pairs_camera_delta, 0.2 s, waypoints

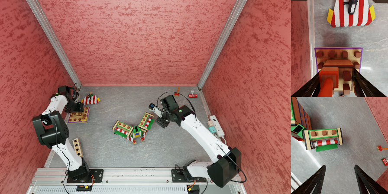R 94 129 799, -27 22 94, 53 -78 34, 68. L -496 101 946, -7 40 91, 99 -4 9, 63. Camera 893, 1 -63 -77

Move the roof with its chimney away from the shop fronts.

R: grip=+1 | L: position x=+3 y=+15 z=+14 rotation rx=-1.0 ry=+1.6 rz=-1.3 grip=-13
